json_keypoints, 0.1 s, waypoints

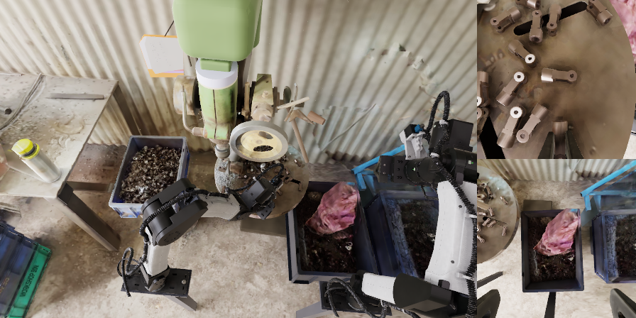R 276 -351 308, 49 2 -87, 0 -100 -2, 94. L 299 -34 14, 49 -43 -76, -67 -74 -1, 10. Camera -131 46 929, 55 4 -83, 8 -100 1
{"right": {"points": [216.7, -353.0, 412.1, 275.7, -293.9, 308.8, 275.6, -407.8, 306.4]}, "left": {"points": [241.0, 18.2, 104.9, 289.3, -44.9, 13.7, 309.4, -22.7, 14.0]}}

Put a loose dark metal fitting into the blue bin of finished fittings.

{"left": {"points": [221.0, 54.3, 150.7, 273.5, -4.5, 59.6, 286.7, 10.5, 59.8]}}
